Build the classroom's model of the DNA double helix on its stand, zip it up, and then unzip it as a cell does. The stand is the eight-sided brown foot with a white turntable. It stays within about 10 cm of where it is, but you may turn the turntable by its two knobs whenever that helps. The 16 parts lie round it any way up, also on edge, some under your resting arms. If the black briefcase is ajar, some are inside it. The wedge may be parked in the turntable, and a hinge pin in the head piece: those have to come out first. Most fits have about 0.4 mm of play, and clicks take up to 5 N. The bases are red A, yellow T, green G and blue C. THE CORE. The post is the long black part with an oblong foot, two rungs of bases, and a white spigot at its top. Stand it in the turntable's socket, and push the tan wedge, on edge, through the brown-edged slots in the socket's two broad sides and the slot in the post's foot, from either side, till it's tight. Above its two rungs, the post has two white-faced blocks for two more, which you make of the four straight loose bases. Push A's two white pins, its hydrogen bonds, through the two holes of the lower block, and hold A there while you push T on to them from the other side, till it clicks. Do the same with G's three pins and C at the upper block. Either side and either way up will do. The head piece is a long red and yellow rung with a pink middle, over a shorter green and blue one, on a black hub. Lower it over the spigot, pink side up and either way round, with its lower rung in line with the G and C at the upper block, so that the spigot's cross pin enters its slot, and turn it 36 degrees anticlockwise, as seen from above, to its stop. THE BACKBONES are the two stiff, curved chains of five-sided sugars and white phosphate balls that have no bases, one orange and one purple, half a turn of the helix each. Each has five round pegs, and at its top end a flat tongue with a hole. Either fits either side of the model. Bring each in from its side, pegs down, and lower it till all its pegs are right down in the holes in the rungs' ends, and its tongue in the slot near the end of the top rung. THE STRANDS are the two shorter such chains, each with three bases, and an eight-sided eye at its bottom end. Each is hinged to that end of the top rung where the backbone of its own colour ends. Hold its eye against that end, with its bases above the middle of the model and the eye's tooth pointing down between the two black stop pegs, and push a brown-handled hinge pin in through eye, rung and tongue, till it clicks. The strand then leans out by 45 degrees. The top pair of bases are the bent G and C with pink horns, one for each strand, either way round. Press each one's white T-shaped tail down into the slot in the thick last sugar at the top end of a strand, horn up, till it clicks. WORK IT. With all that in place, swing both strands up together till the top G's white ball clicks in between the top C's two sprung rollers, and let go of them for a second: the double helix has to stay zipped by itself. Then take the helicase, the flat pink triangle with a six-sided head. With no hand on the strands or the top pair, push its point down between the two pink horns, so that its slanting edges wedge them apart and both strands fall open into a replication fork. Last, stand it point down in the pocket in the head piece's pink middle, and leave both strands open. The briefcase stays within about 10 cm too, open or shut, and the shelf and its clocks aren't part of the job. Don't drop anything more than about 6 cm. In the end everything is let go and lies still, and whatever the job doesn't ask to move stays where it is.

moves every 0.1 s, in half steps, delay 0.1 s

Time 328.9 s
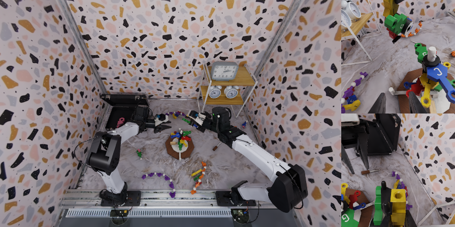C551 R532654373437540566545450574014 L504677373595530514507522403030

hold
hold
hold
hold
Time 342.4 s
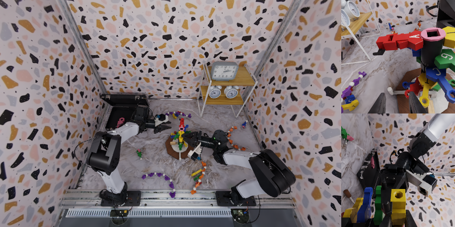C551 R519668349403501523499400499014 L504677373594530513507521403030

R505502497498482500490
R508502503498480500490
R506502501498484500490
R504502501498490500490
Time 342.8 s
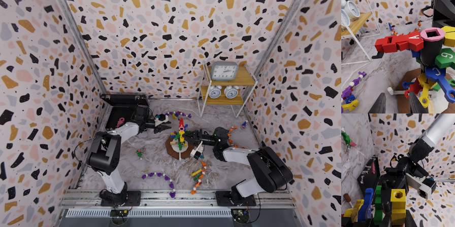C551 R520668349401501514499400499014 L504677373594530513507521403030

hold
hold
hold
hold
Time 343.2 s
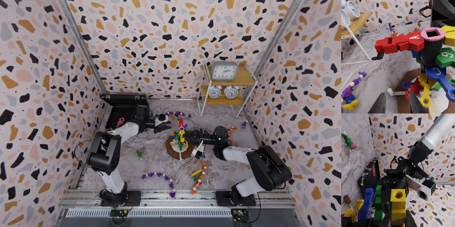C551 R520668349401501512499400499014 L504677373594530513507521403030

hold
hold
hold
R500500500498498502514
R502498500
